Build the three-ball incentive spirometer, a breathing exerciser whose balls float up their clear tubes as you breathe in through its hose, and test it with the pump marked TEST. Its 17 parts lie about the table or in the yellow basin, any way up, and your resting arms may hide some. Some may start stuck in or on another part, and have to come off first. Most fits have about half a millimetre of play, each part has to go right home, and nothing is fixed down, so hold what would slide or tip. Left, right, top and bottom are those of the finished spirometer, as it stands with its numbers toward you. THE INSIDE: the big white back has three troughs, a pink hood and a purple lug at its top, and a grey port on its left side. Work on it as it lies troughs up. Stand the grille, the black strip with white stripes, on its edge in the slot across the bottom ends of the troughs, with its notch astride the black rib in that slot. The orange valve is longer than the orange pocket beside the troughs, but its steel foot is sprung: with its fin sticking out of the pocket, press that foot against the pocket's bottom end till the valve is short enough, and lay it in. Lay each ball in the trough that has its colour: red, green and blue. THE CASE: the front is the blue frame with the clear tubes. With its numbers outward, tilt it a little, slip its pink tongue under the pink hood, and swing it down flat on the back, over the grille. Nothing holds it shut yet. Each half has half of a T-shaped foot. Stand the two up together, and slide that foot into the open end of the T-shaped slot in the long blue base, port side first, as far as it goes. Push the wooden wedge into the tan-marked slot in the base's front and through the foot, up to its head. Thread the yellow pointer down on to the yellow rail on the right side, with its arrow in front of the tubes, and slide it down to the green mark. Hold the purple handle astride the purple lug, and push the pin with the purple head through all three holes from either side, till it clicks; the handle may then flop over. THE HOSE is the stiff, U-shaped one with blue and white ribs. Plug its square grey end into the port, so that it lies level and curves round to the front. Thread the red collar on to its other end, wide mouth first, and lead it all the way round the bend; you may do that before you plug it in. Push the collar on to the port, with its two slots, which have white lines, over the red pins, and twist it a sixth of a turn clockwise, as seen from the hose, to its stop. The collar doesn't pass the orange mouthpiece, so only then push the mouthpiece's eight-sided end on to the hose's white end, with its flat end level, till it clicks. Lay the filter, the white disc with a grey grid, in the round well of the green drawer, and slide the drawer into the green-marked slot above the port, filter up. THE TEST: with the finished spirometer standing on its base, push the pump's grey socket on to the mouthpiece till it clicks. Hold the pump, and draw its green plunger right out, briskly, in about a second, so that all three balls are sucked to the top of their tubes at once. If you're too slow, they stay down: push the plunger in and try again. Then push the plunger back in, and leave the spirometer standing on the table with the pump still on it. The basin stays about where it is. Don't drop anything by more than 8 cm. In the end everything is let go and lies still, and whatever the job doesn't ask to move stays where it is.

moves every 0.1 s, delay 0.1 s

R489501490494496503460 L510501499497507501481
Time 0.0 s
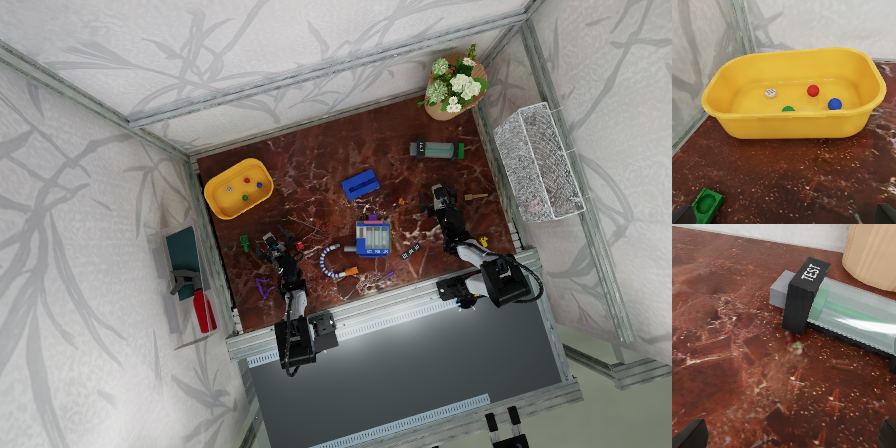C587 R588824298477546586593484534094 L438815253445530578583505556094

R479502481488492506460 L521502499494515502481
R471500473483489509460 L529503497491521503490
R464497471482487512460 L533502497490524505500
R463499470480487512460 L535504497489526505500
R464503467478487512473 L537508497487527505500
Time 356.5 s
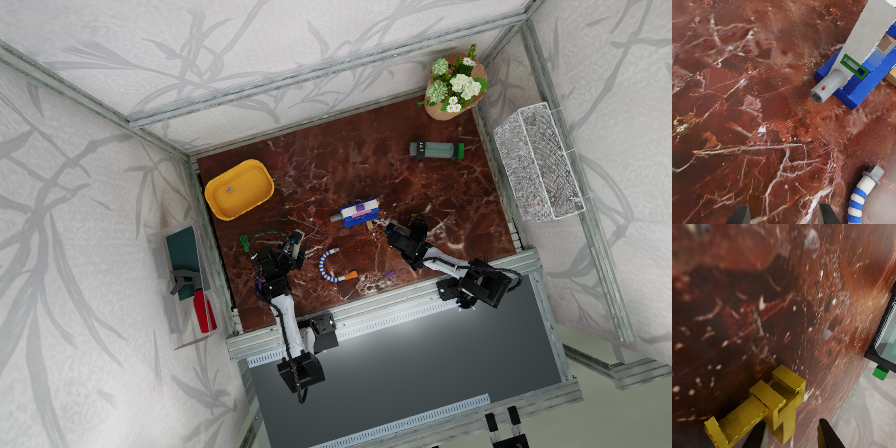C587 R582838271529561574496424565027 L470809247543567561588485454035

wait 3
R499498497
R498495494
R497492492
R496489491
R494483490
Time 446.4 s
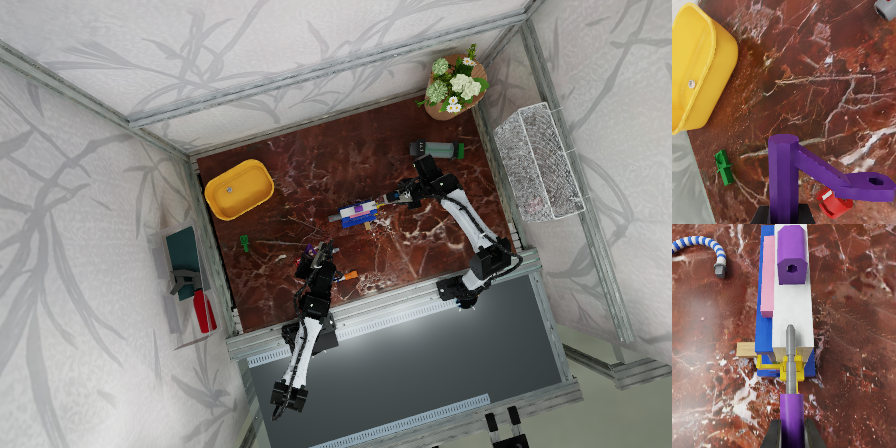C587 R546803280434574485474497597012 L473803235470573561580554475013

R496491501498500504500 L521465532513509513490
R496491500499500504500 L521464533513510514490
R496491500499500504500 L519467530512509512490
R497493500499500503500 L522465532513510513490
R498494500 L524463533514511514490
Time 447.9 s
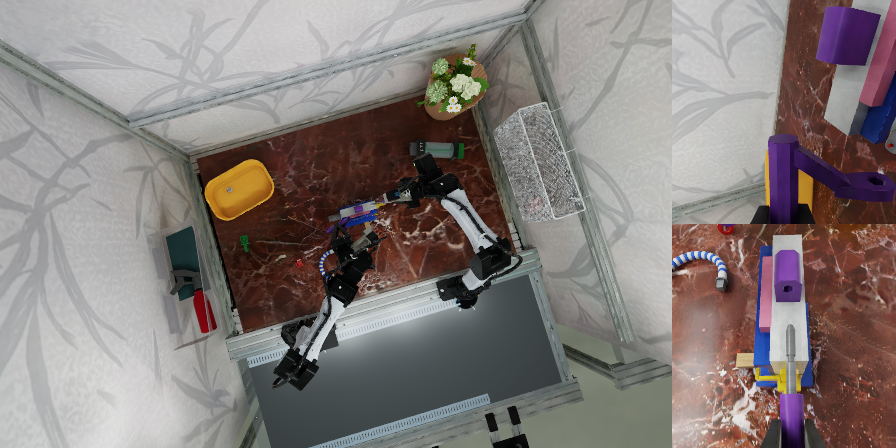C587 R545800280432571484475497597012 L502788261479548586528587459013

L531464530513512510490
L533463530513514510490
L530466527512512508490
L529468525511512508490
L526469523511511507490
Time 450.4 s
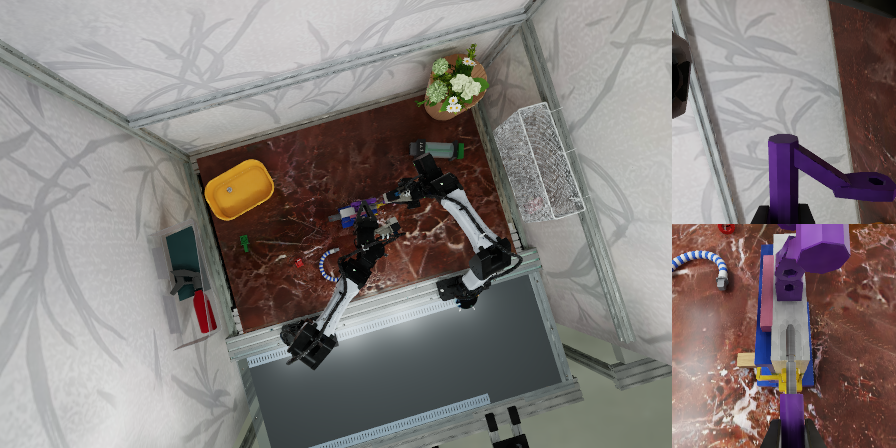C587 R545800280432571484475498597012 L522780279498528596492596472013

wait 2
L499502500
L499504500
L499506500499499500490
L499507499
L499506499
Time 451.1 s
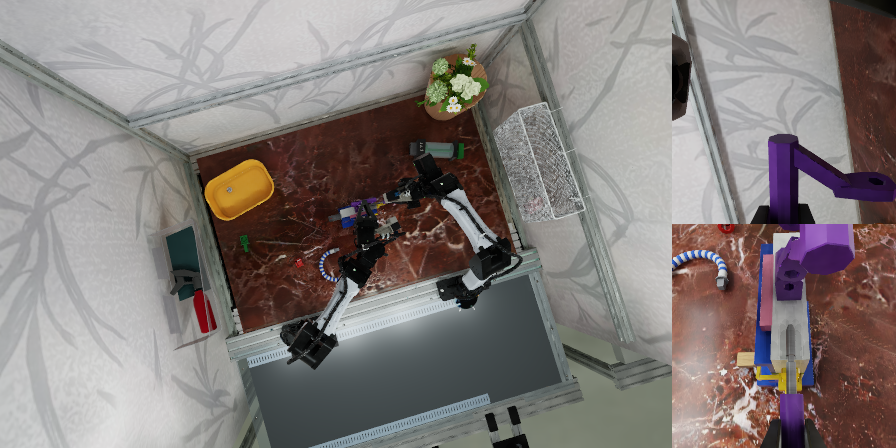C587 R545800280432571484475498597012 L522780279498528596492596472013

L499505499
L499503499
L499503499
L499503499
L499503499
L499503499
hold
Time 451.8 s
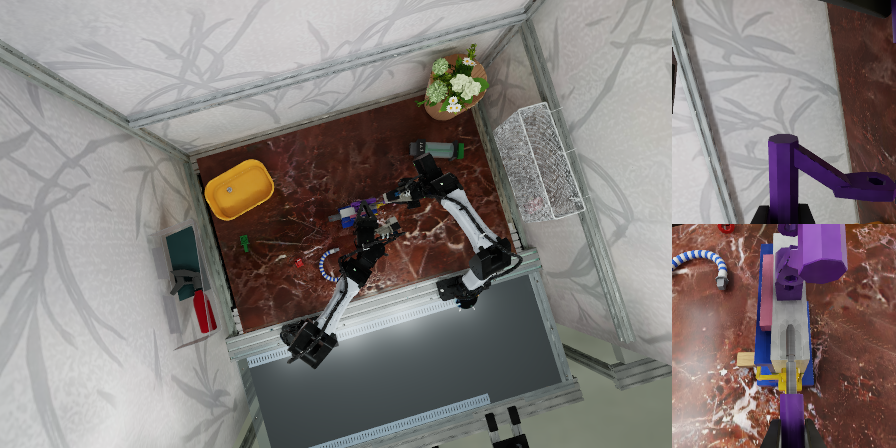C587 R545800280432571484475498597012 L522781279497529596491595471013

hold
hold
hold
L501501500
L501502500
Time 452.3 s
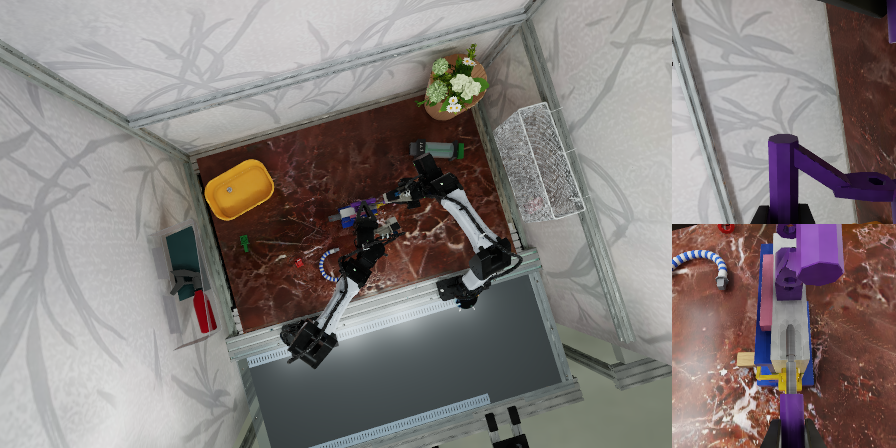C587 R545800280432571484475498597012 L522782279497529596492595471013

L501504500
L501505500
L500505500
L500504500
L499502500
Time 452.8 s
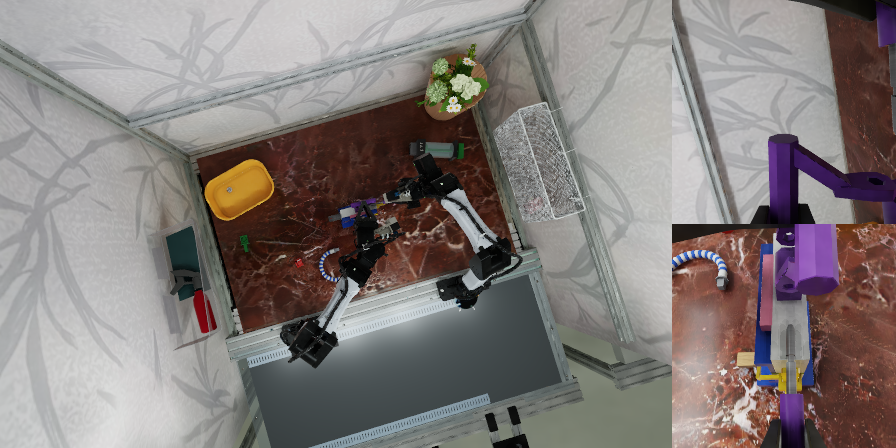C587 R545800280432571484475498597012 L522783279497529596492595471013

L498501500
L497500500
L496500500
L495499500
L495499500
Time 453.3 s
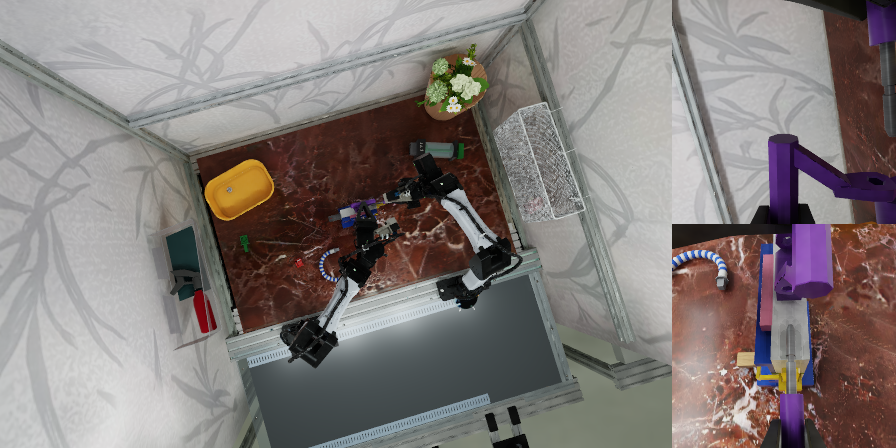C587 R545800280432571484475498597012 L522784279497529596492595471013

L495499499
L495499499
L494499498
L493499498
L493500498499500500490
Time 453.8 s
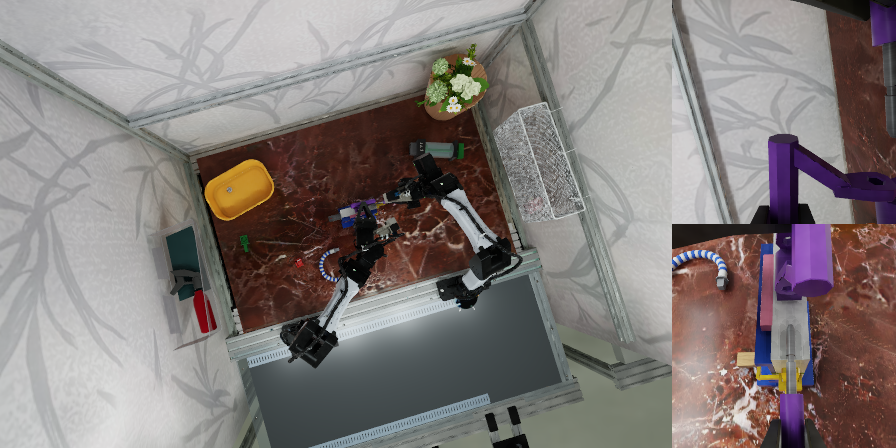C587 R545800280432571484475498597012 L522784278498528596493596472013

L492500498
L492500498500500498490
L492501498
L492502498500500496490
L492502498499500496490
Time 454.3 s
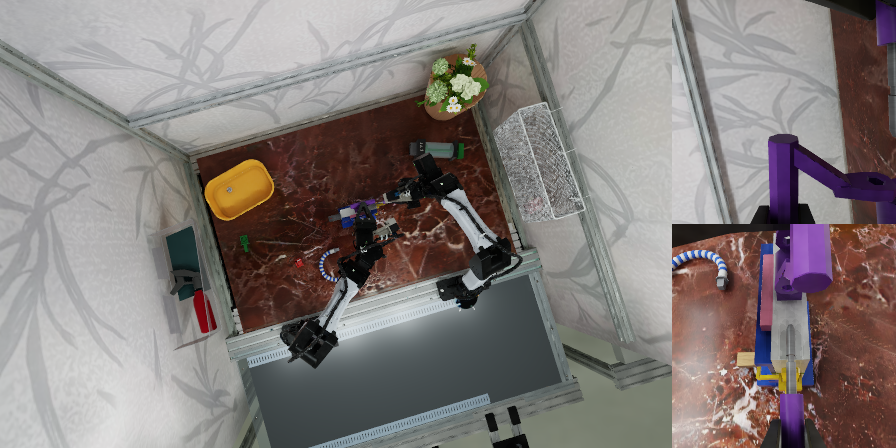C587 R545800280432571484475498597012 L522784278498526597495597474013

L491503498499500496490
L492505498498500496490
L492505498498500496490
L492506498498501496490
L493507498498501496490
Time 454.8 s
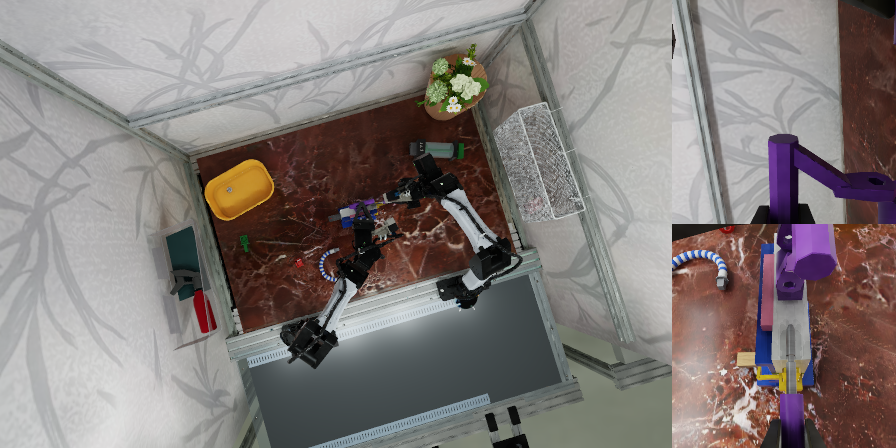C587 R545800280432571484475498597012 L521783278499523597502597477013

L493508498498501496490
L494509499497501498490
L494509499496501499490
L495509498496501501490
L495509498496501501490
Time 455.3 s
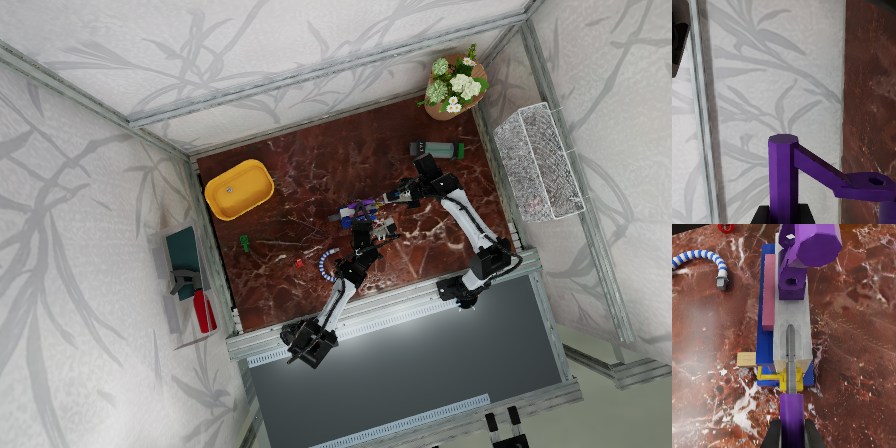C587 R545800280432571484475498597012 L520783278500521598507598479013

L496509498496501502490
L496510498495501502490
L496509498496501502490
L496509498496501502490
L496509498496500502490
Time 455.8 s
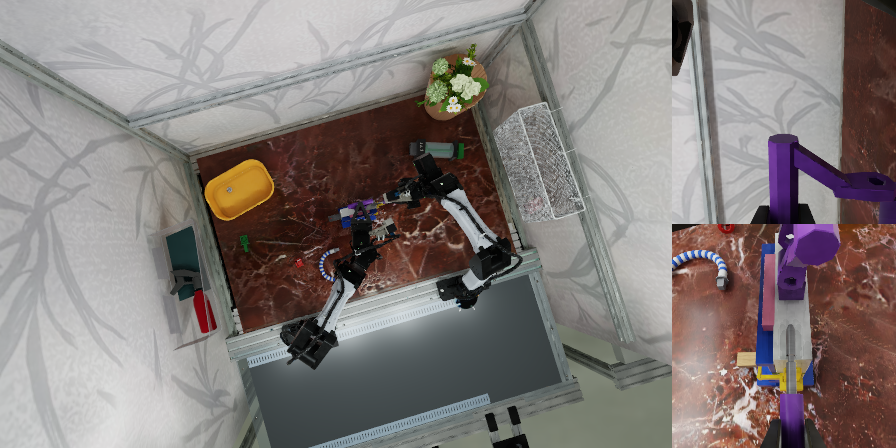C587 R545800280432571484475498597012 L520783278502521598508597479013

L497509499496499502490
L497509499497499502490
L497508500497499503490
L497508500497499503490
L497508500498499502490
L497507500498499502490
L497507500498499502490
L497507500498499502490
L497507500498499502490
L497507500498499502490
L498506500498499502490
L498506500498499502490
L498506500
L498506500
L498506500
L499505500498499502490
L499504500498498502490
L500503500498498503490
L501502500498498503490
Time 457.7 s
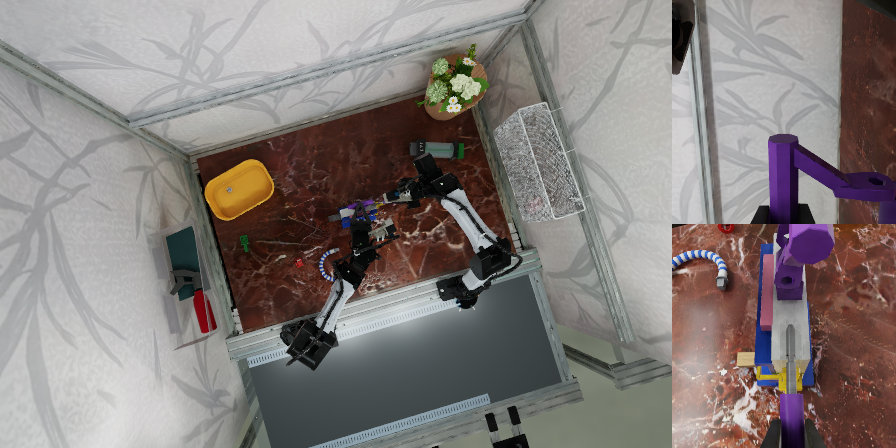C587 R545800280432571484475498597012 L520783278502522597508597478013

L502501500498498502490
L503500500
L505495501
L506489503503500499490
L506489503504500499490
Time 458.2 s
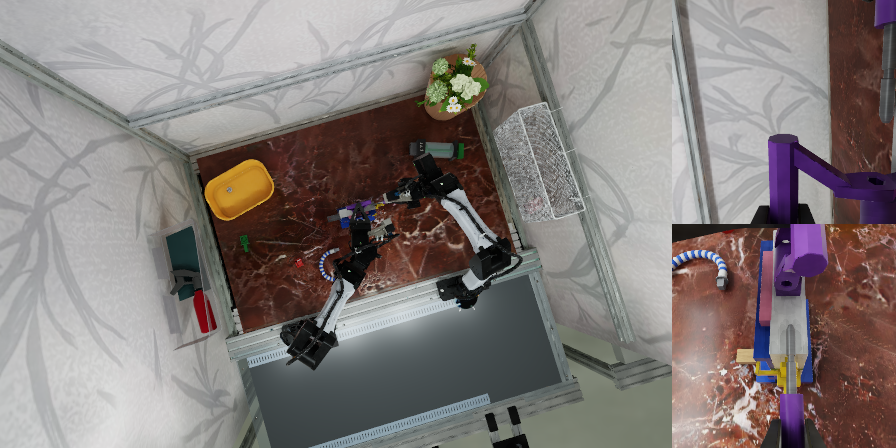C587 R545800280432571484475498597012 L518786277500527596505596473013

L506489503504500499490
L506490504504500499490
L506489504504500499490
L506490504504501499490
L506491504504501499490
L506491504503501499490
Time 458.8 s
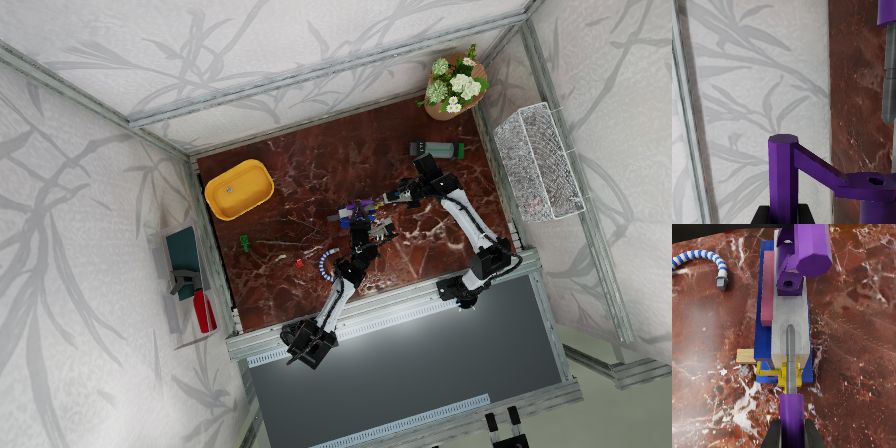C587 R545800280432571484475498597012 L518786278499527596505596473013

L506491505503501499490
L506492504503501498490
L506493504504501498490
L505493503504502497490
L505494503504502497490
L505495502504502496490
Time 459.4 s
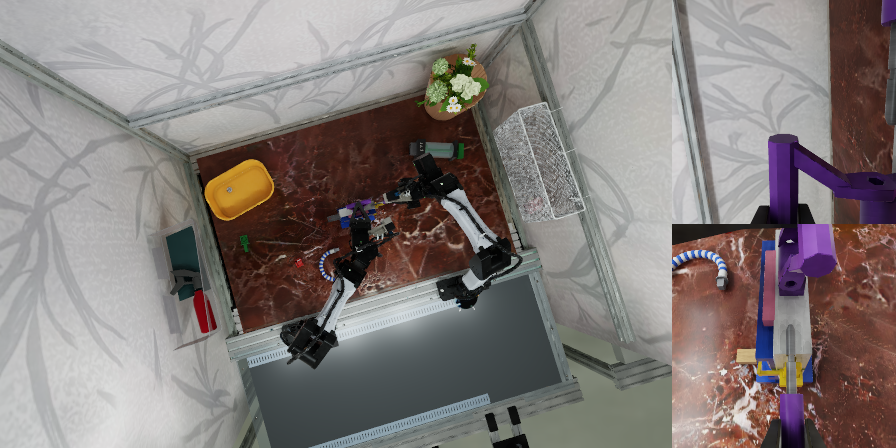C587 R545800280432571484475498597012 L518786278498527596505596473013

L505495502504502495490
L505496502504502495490
L504497502504502494490
L505497502504502495490
L505496501503502495490
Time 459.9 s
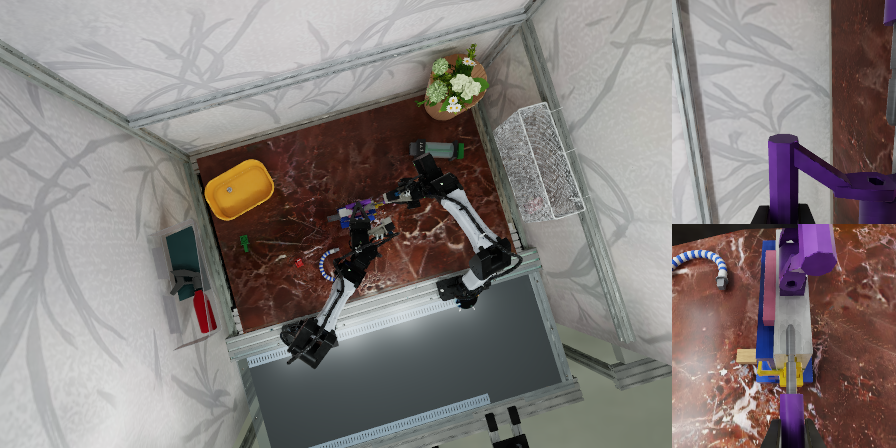C587 R545800280432571484475498597012 L518786278498526597506596474013

L505496502503502496490
L505496502503502496490
L505495502503502496490
L505495501503502497490
L506495501503502497490
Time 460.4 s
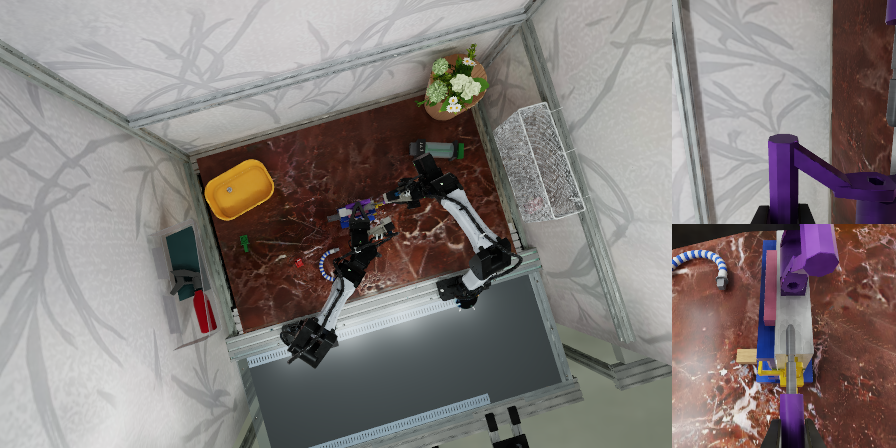C587 R545800280432571484475498597012 L518787278498526597507596475013

L505494501503502498490
L505493501502502498490
L505493500502502498490
L505493500502502498490
L505493500502502498490
L505493500502502498490
L504494500502502498490
L503496500502502498490
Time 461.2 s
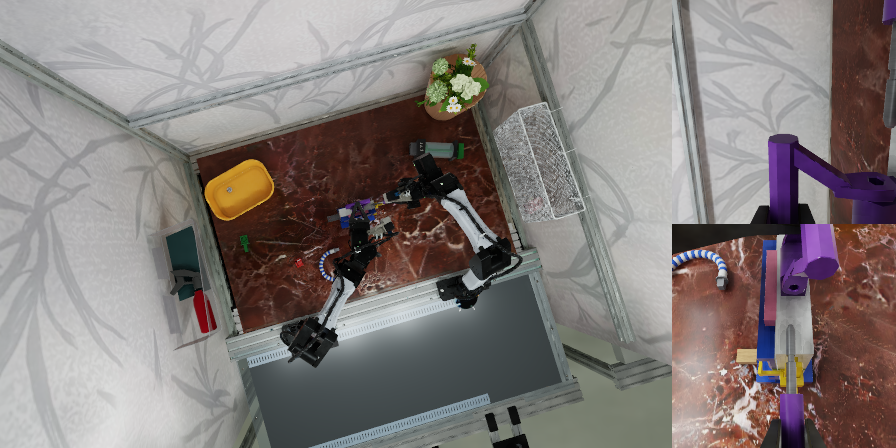C587 R545800280432571484475498597012 L518787278498525597508596475013

L501497500502502498490
L500498500502502498490
L499497500502501497490
L498497500502501498490
L498496501
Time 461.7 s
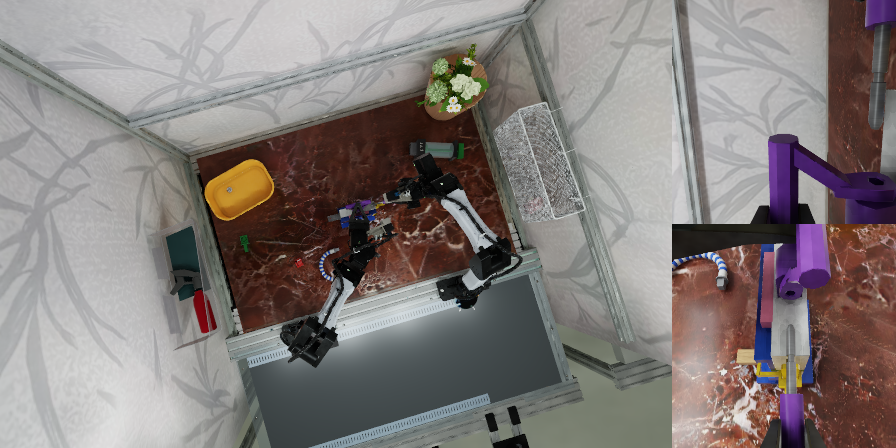C587 R545800280432571484475498597012 L518789278501526597508596474013

L498495501
L498494501
L498494501
L499494501
L499494501
L499494501
L499494501
L499494501
L499494501
L499494501
L499494501
L499495501
L499493500
L499491500
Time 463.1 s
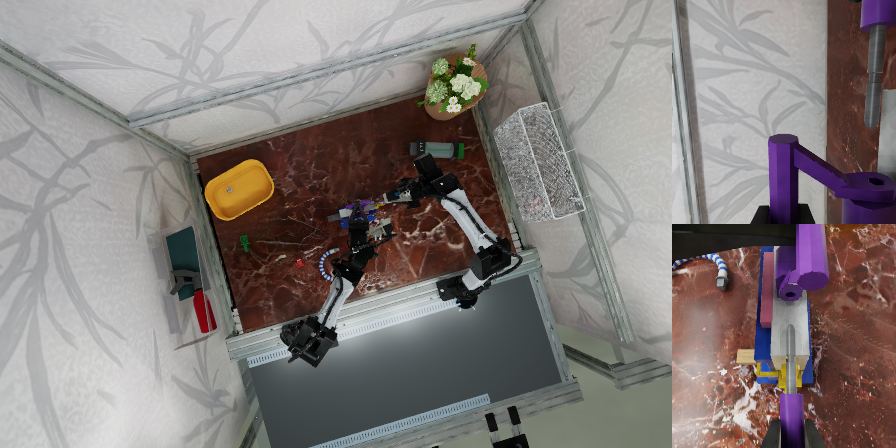C587 R545800280432571484475498597012 L518789278502526597508596474013

L499491500
L499490500
L499490500
L499490500
L499490500
L499490500
L500490500
L500491500
L500492500
L500496500
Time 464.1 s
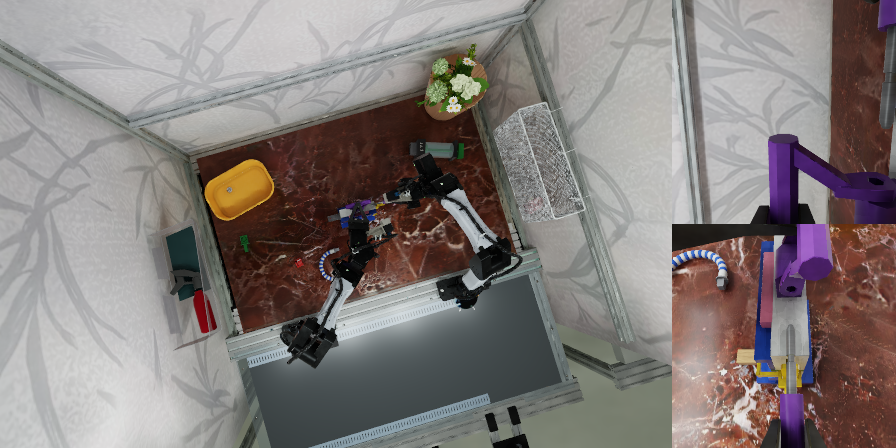C587 R545800280432571484475498597012 L518787278502525597509596475013

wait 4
L501502500
L501503499
L501505499
L501506498
L501506498
L501506499
L500506499
L499506499
L499506499
L499507499
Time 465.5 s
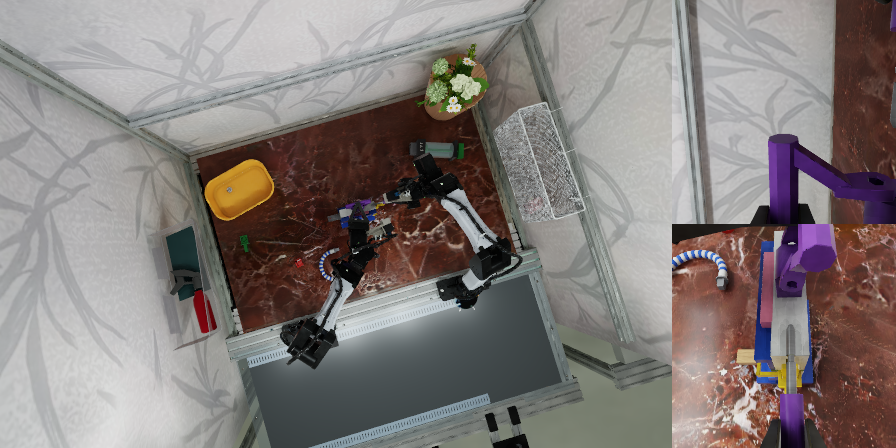C587 R545800280432571484475498597012 L518786278502524597509597476013

L500508499
L500508499
L500507499
L500507499
L500507499
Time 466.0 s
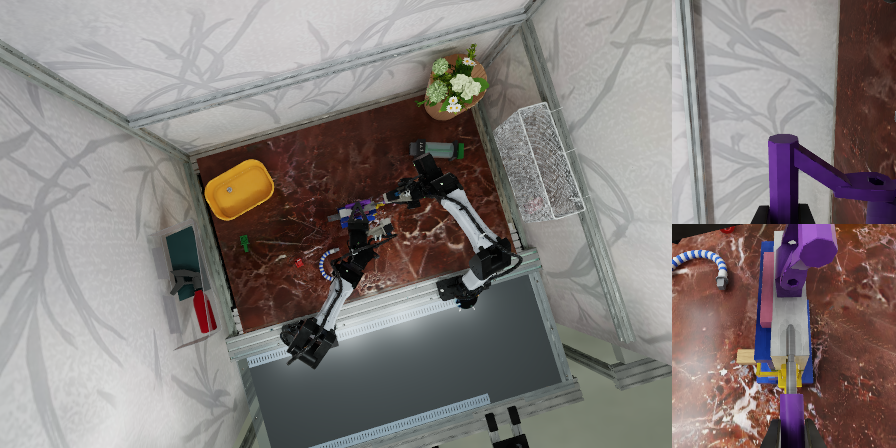C587 R545800280432571484475498597012 L518786278502523597510597477013

L500507500
L500504500
L500502500
hold
hold
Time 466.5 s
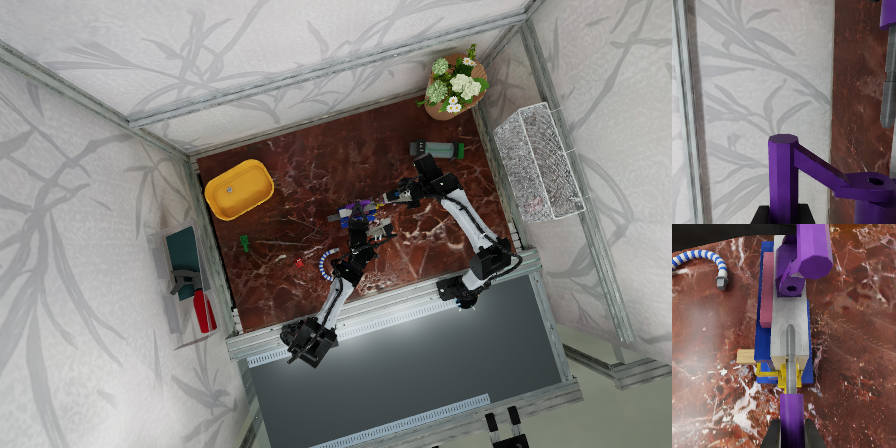C587 R545800280432571484475498597012 L518787278502524597509597476013

R497499499 L500501499
R494499499 L500502498
R493499499 L500502498
R491499498500500501500 L500502498
R489499498
R488500499
R488500499501501502500
R489500499
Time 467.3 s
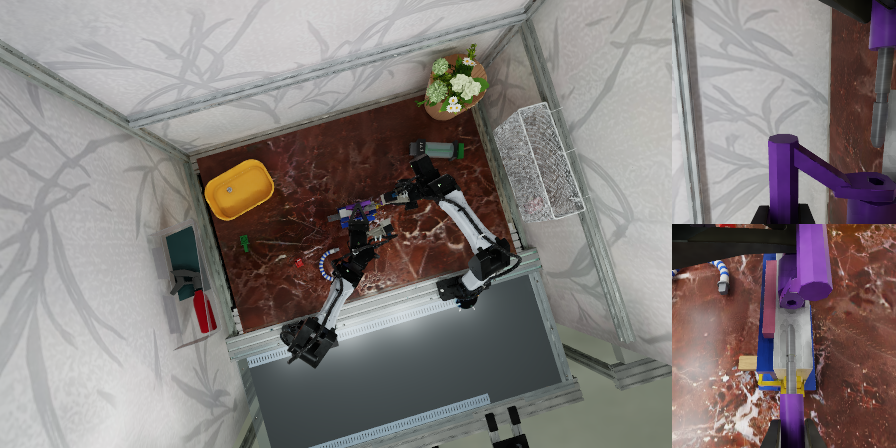C587 R542800279432571483475498597012 L518788278502524597509597476013

R492500500
R494498501
R495497502
R496498501
R496498501
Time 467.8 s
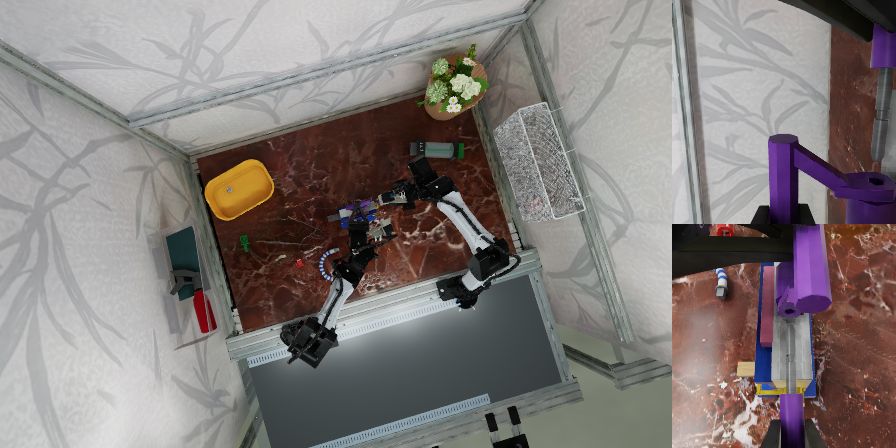C587 R541801279431571484475499597012 L518788277502524597509597476013

R497498501
R497498500
R498499500
hold
hold
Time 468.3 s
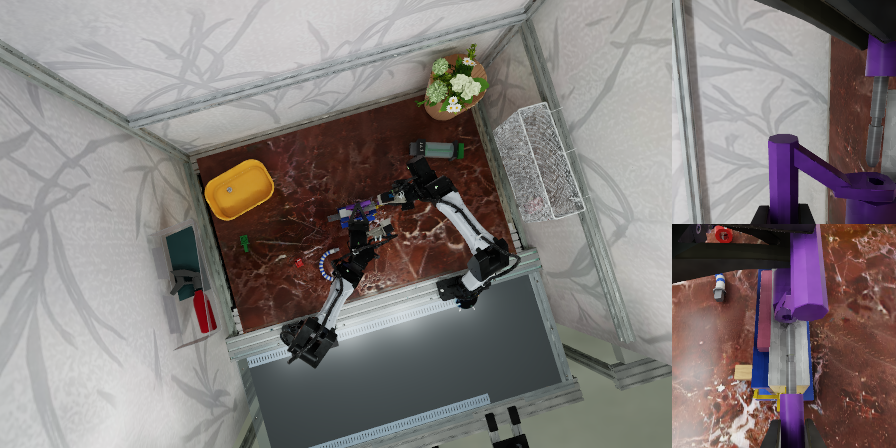C587 R540801279431570484476498597012 L518788277502524597509597476013

hold
hold
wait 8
R500500499 L500498500
R499500498 L499498501
R498500498 L500498501
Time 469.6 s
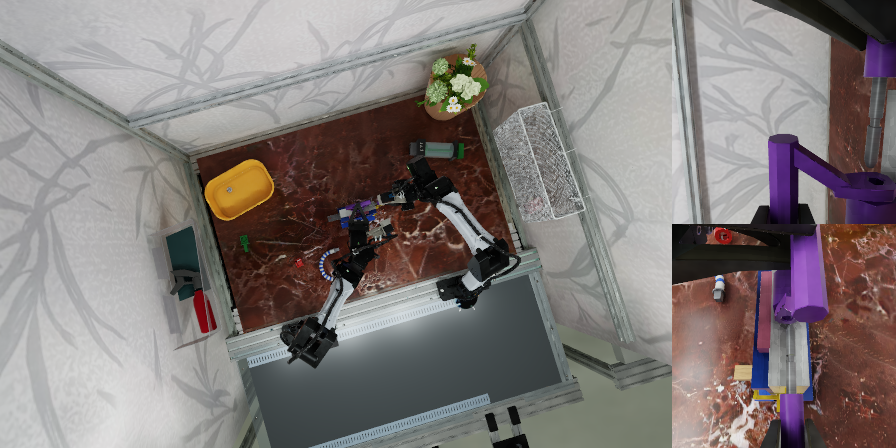C587 R540800279431570484476497597012 L518788277502524597509597476013

R498499499 L500497501
L500498500
L500497501
L500498501
L500498501
L500497501
L500497500
L500497500
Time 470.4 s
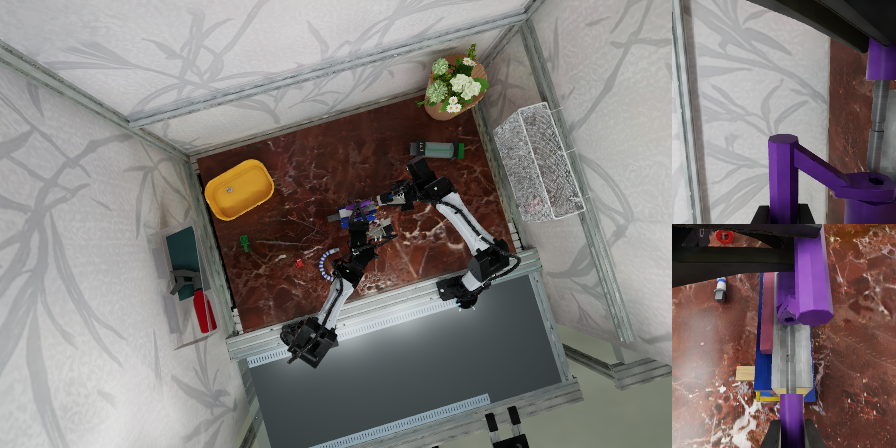C587 R539801278431570484476498597012 L518788277502525597509596475013

L500497501
L500497501
L501497501
L501497501
L501497501
L501497501
L501497501
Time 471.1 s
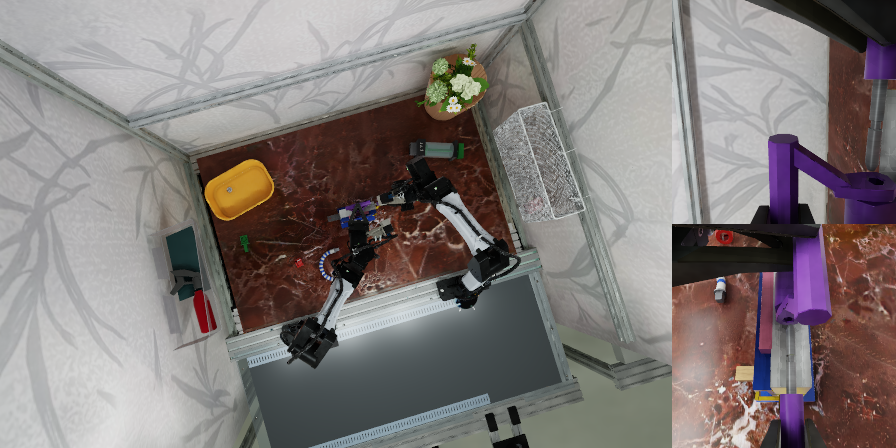C587 R539800278431570484476498597012 L518788277502525597509596475013

L501498501
L500498501
L501498500
R499499500 L501498500
R497499500 L501498500
R496499499 L500498501
R496499499500500499500 L500498501
R496499500
R496499501
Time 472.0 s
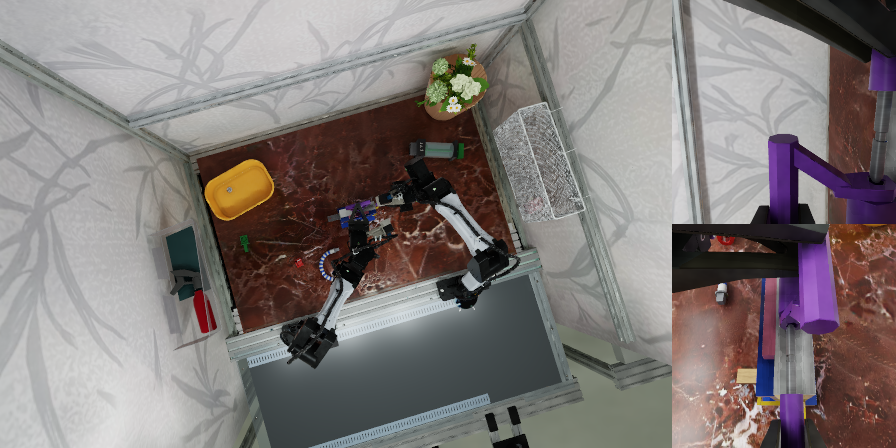C587 R538800277431571484475498597012 L518788277501525597509596475013

R496500500
R495500500
R494500500
R494500500
R493501499
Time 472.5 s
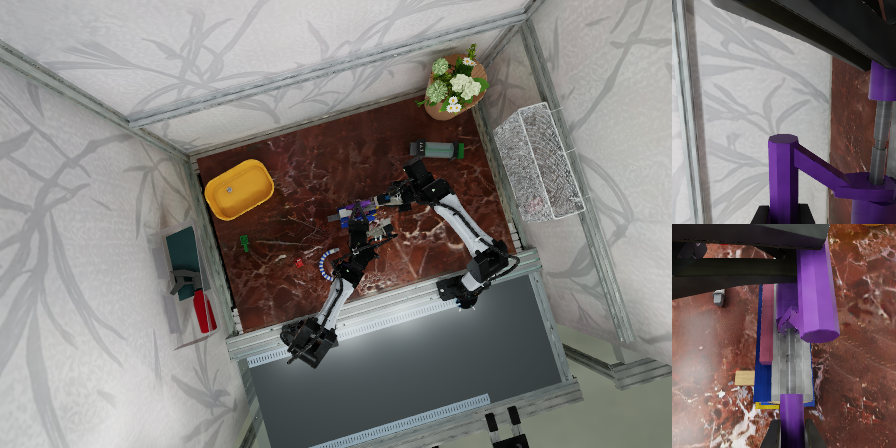C587 R537800278432571485476497597012 L518787278501524597509597476013

R492501499
R492501499
R492501499
R493501499 L501502499
R493501499
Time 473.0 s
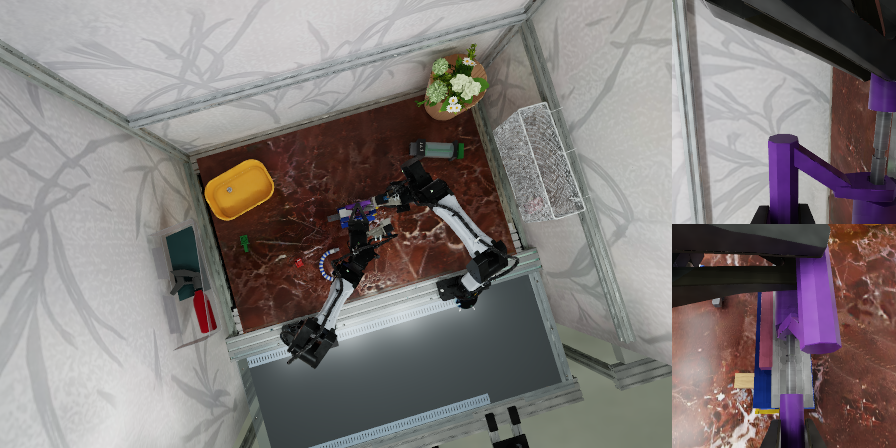C587 R536800277432572486477497597012 L518787278501524597509597476013

R493501499
R494501499
R494501500
R494501500
R494501500
R494501500
R495501500
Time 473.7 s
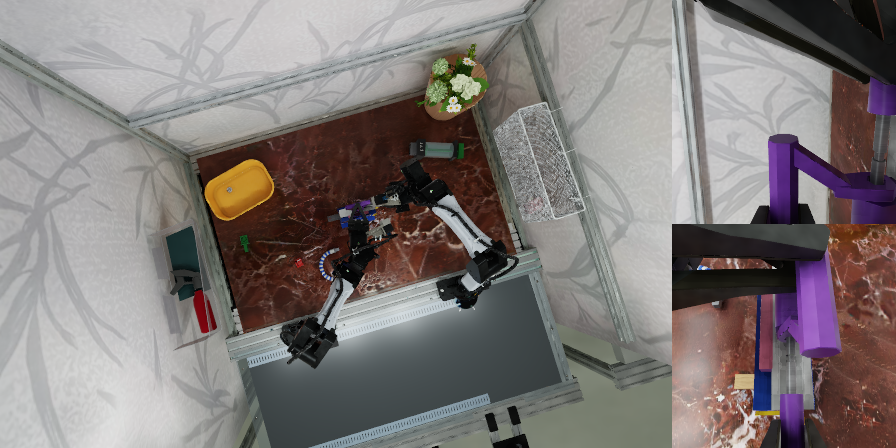C587 R536800277432572486477497597012 L518787278501524597509597476013

R497501499
hold
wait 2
R499500500
R498500500
R496500500499499501500
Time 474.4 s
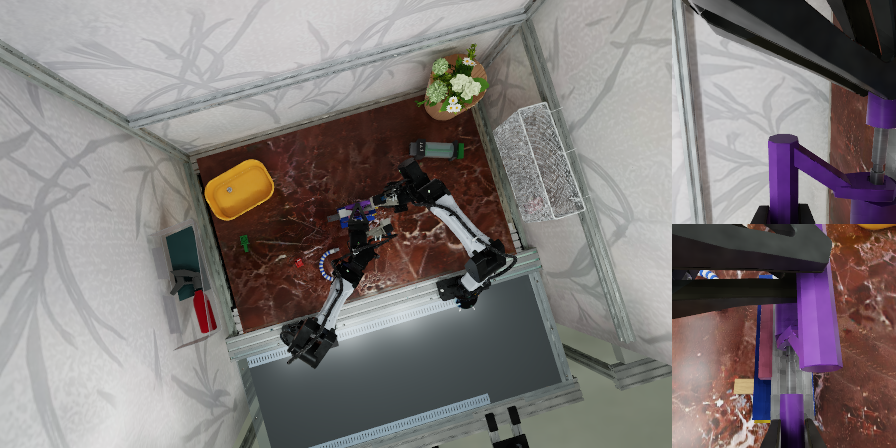C587 R534800277432571485475497597012 L518788278501524597509597476013

R495500500
R493499499
R492499499
R491499499
R490499499
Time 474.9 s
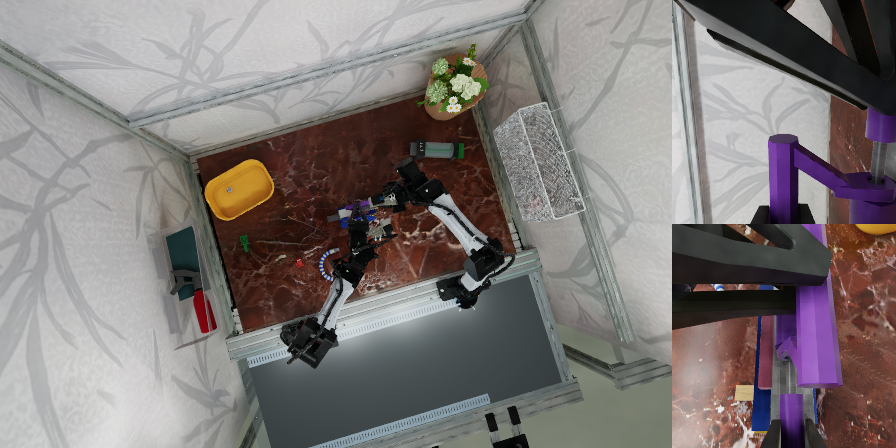C587 R532800277431570483474499597012 L518788278501524597509597476013

R490499498
R490499499
R489498498
R487498498
R486498498
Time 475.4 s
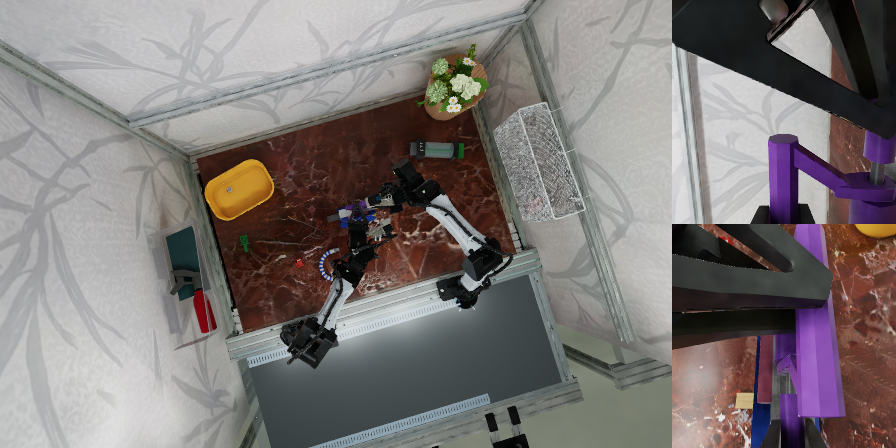C587 R530800276431570482475500597012 L517788277501524597509597476013

R485499498
R487499498 L503499500
R489499497 L504499500
R490499497 L505499500
R490499497503498500500 L505499500
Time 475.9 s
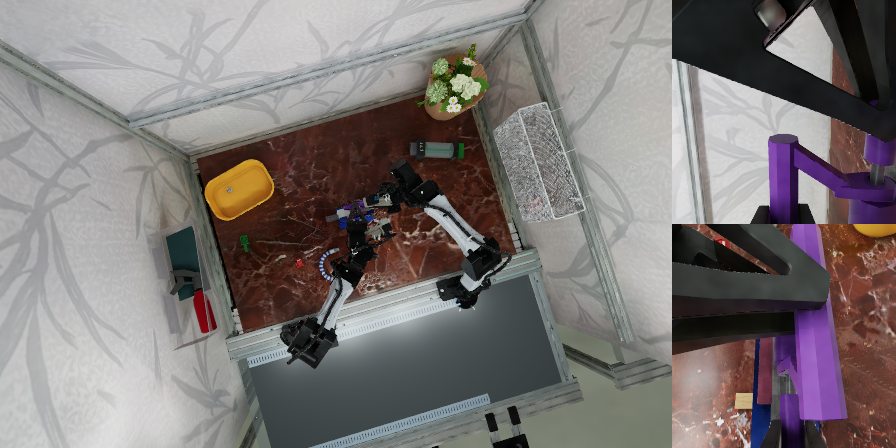C587 R529800276431571483476500597012 L516788278499524597509597476013

R490499497503498500500 L505499500
R490499497503498500500 L505499500
R491499497 L505499500
R498499499 L504500500
L504500500
L504499500
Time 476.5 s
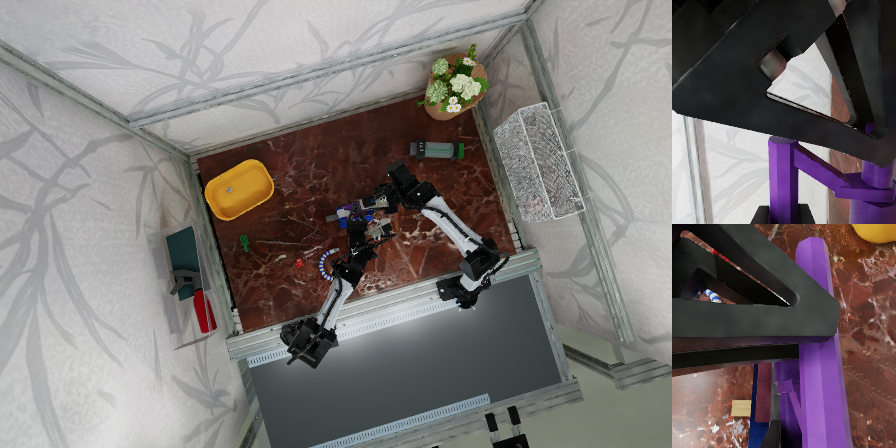C587 R526800275432571484474497597012 L516788278499524597509597476013

L504499500
L504499500
L504499500
L504500500
L504500500
L504500500
L503500500
L503500500
L503500500
L503500500
L503500500
L503500500
L503500501
L502499501
L502499500
L502500500
R500500500500500501514 L502500501500500499514
R500500500500500501510 L502500501500500499510
R500500501500500500506 L501500501500500500507
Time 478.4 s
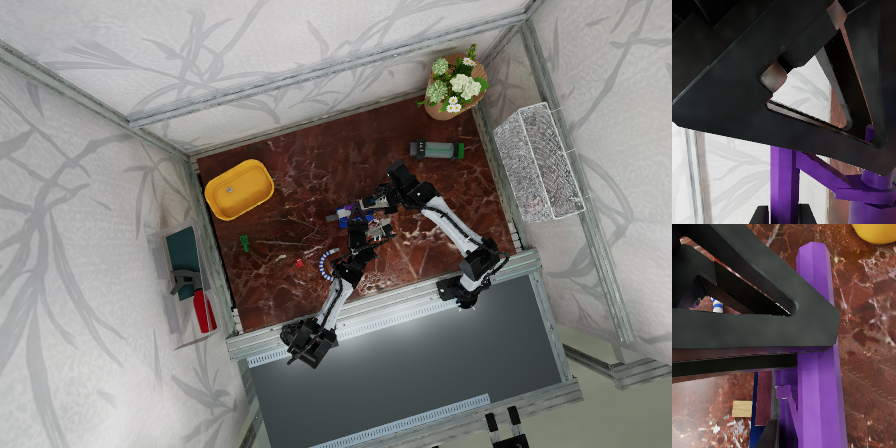C587 R525800275431570483473497596020 L520787277504524597510597476019

R505503503 L480505504499492503500
R505503503 L474510504498490505500
R505503503 L475510504498490505500
R505503503 L479509502498491505500
R504503502 L483509500498492505500
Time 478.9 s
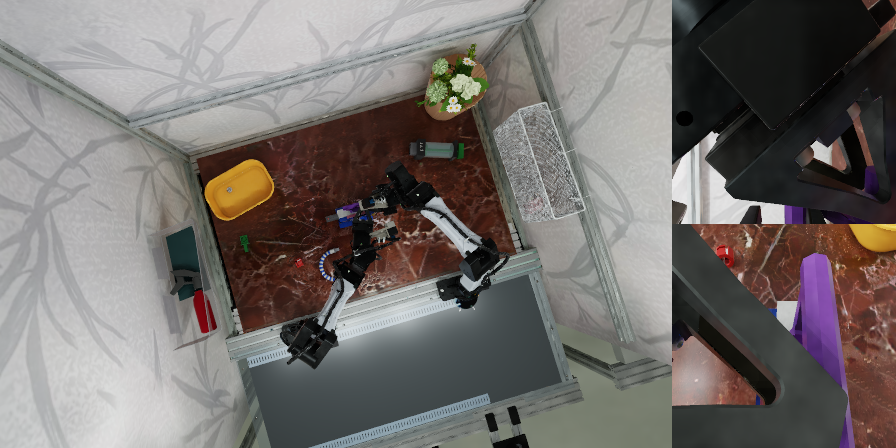C587 R525799274431570483473497596022 L522785277509522597512597477023

R504503501 L486508499498494505500
R508498503 L490506492498495504500
R514493505 L494503485498497503500
R521485508 L499498475
R527480509 L502488467
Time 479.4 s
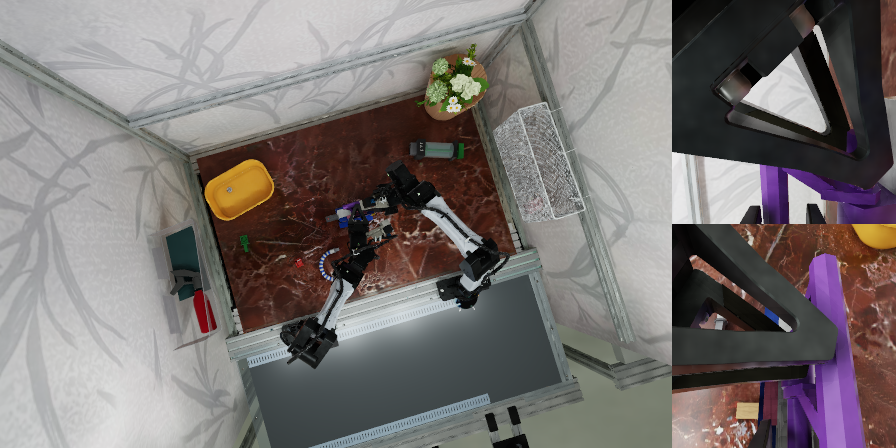C587 R526798275431570482473498596022 L517789276499526597509596475023

R532480500500501500523 L504480460501502496509
R535481491499500500523 L503477458501502494509
R532491474499498501513 L498480461498501490506
R529502463499497502500 L494485465494500487500
R525514456498497502500 L492490468492499485500
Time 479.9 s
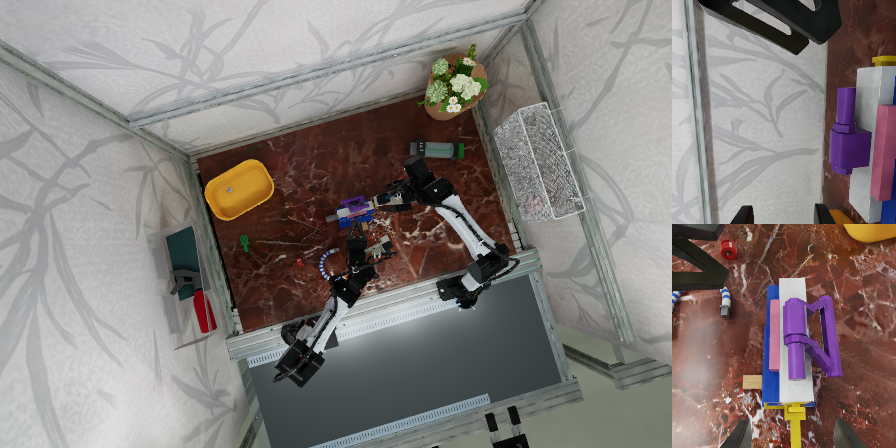C587 R537793275431571484475498597045 L516783262500525597512596475031

R516511470500498502500 L495496475492500488500
R510510473502499504500 L498501477491500488500
R507511471503499505500 L498503477490500487500
R510517463501499505500 L498500475490499484500
R505510472501499504500 L500495479493500486500
